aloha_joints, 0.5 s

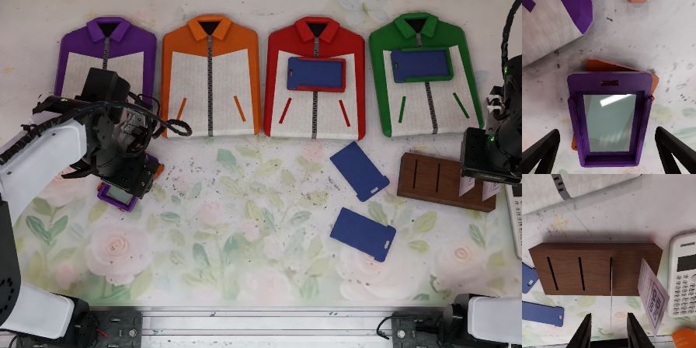R joints -9 88 62 -66 0 3, 250 -341 98, -2 0 -100, -20 -98 0, 33. L joints -11 95 54 -49 1 13, 265 250 35, 1 0 -100, -41 -91 0, 89. Camera 1 -2 872, 30 1 -95, 0 -100 -1
[-0.200, 1.664, 0.950, -0.851, 0.009, 0.230, 0.97, -0.149, 1.535, 1.086, -1.143, -0.003, 0.055, 0.36]

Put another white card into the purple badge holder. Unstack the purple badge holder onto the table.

[-0.203, 1.683, 0.951, -0.840, 0.011, 0.227, 0.98, -0.150, 1.545, 1.080, -1.121, -0.006, 0.055, 0.35]
